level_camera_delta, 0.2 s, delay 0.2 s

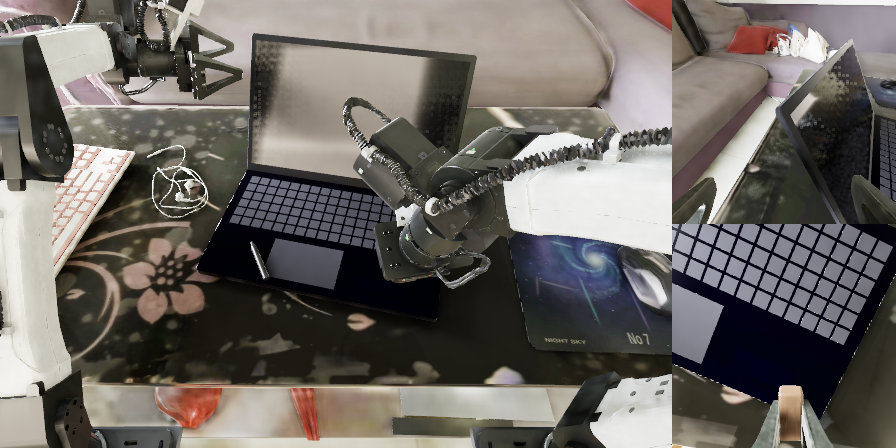R 94 462 304, -5 94 33, 98 -1 19, 15. L -178 372 654, 94 18 29, 30 -3 -95, 94. Camera 549, 0 78 62, 100 0 0

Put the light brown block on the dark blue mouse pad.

R514499500499500500485
